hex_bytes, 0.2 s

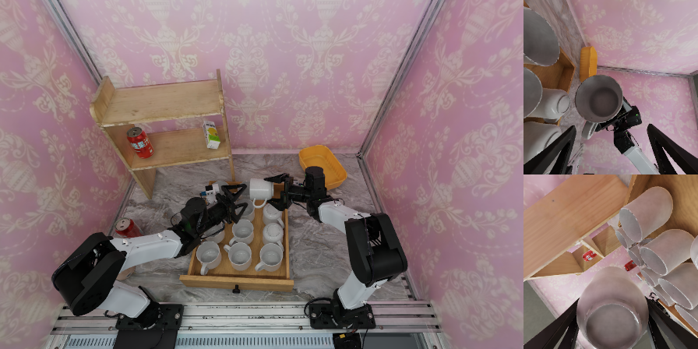R 17 693 496, -92 23 32, 0 82 -58, 76. L -66 669 450, 75 9 66, 2 -99 11, 94. Camera 890, 0 77 63, 100 1 0

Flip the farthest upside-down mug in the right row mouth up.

80080080080080080057C7FF8078037F07FC802011
